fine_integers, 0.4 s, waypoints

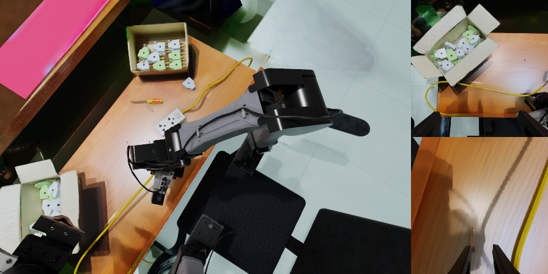R 217 47 34, 14 38 -92, 91 30 27, 27. L 273 241 306, 48 -1 -88, -2 -100 0, 92. Camera 87 -2 698, 11 -17 -98, -86 -52 0
21711,4730,3402,-16931,-24545,-6097,2674,27309,24103,30604,30365,-288,7833,9200

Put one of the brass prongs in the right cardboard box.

21084,4060,1449,-17038,-24531,-5731,2710,27306,24095,30614,30360,-287,7838,9200
